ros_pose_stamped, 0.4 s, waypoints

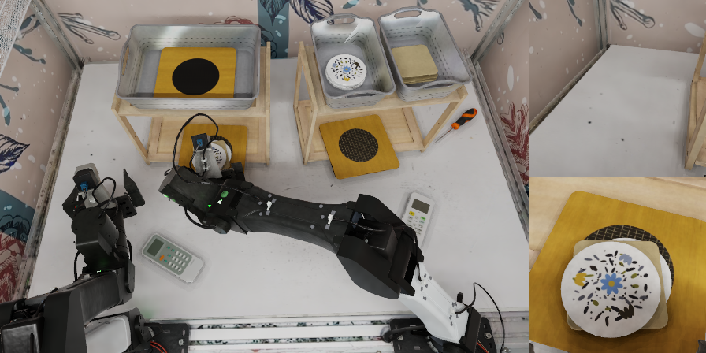R 346 164 74, 76 13 -64, 20 -98 4, 92. L 312 389 109, 92 33 -20, 33 -94 -4, 93. Camera -23 50 808, 44 -1 -90, -2 -100 0
right_pose: {position: {x: 0.3456, y: 0.1642, z: 0.0738}, orientation: {x: -0.900, y: -0.099, z: -0.423, w: 0.027}}
right_gripper: {position: 0.0919}
left_pose: {position: {x: 0.3120, y: 0.3888, z: 0.1091}, orientation: {x: -0.767, y: -0.117, z: -0.619, w: 0.122}}
left_gripper: {position: 0.0932}

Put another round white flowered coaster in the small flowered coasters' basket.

right_pose: {position: {x: 0.3657, y: 0.1688, z: 0.0738}, orientation: {x: -0.897, y: -0.085, z: -0.432, w: 0.037}}
right_gripper: {position: 0.0930}
left_pose: {position: {x: 0.3126, y: 0.3893, z: 0.1091}, orientation: {x: -0.768, y: -0.117, z: -0.617, w: 0.126}}
